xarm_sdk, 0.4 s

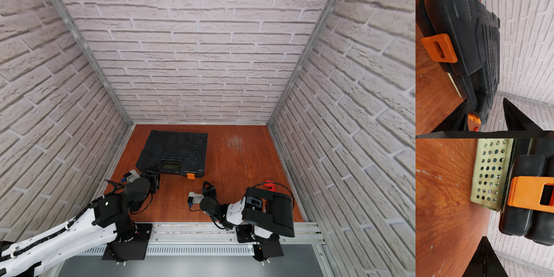R 220 -55 73, 91 28 -31, 28 14 95, 0. L 229 175 205, 90 -15 -41, 40 -13 91, 55. Camera -48 -61 800, 63 0 -78, 0 -100 1
right.set_servo_cartesian([219.9, -54.9, 72.7, 108.1, 2.9, 107.9])
right.set_gripper_position(0)
left.set_servo_cartesian([229.0, 175.2, 204.8, 114.5, -3.5, 79.0])
left.set_gripper_position(512)

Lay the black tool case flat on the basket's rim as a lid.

right.set_servo_cartesian([216.7, -59.2, 69.9, 108.6, 3.2, 108.2])
left.set_servo_cartesian([220.2, 171.9, 179.1, 120.3, -5.0, 75.3])
left.set_gripper_position(499)
